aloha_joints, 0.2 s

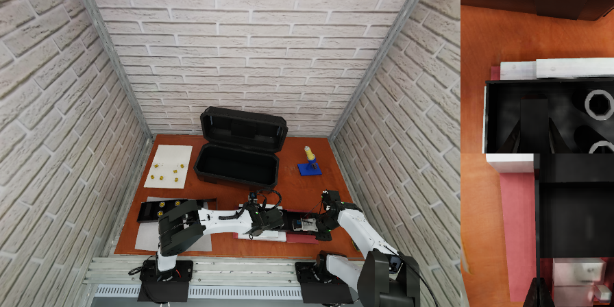R joints -7 64 31 -58 -12 -95, 144 -287 38, 0 21 -98, 100 -4 0, 3. L joints -72 108 72 -43 -29 -66, 197 -29 64, 51 -1 -86, -5 -100 -1, 23. Camera -118 60 895, 63 0 -78, 1 -100 1
[-1.249, 1.883, 1.253, -0.742, -0.509, -1.148, 0.25, -0.121, 1.121, 0.544, -1.006, -0.209, -1.653, 0.03]

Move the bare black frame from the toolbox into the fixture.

[-1.247, 1.883, 1.244, -0.737, -0.487, -1.150, 0.00, -0.115, 1.113, 0.533, -1.001, -0.203, -1.655, 0.00]
